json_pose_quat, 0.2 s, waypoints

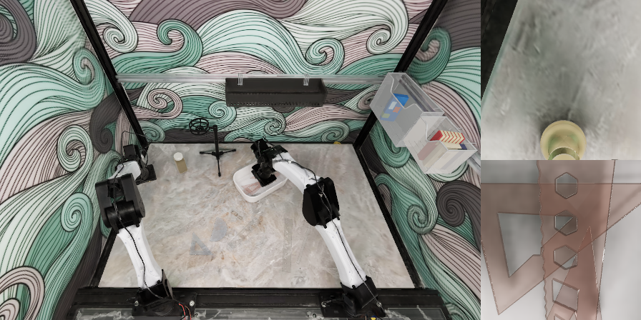R 481 -30 33, 21 14 -97, -80 -55 -25, 43. L 494 495 37, 44 17 -88, 36 -93 0, 50. Camera -121 54 884, 65 1 -76, 1 -100 0
{"right": {"position": [0.481, -0.030, 0.033], "rotation": [0.110, -0.877, 0.463, -0.060], "gripper": 0.043}, "left": {"position": [0.494, 0.495, 0.037], "rotation": [0.045, -0.954, -0.178, -0.239], "gripper": 0.050}}

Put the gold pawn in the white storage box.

{"right": {"position": [0.468, -0.037, 0.071], "rotation": [0.105, -0.880, 0.461, -0.054], "gripper": 0.044}, "left": {"position": [0.501, 0.497, 0.031], "rotation": [0.043, -0.953, -0.173, -0.245], "gripper": 0.052}}
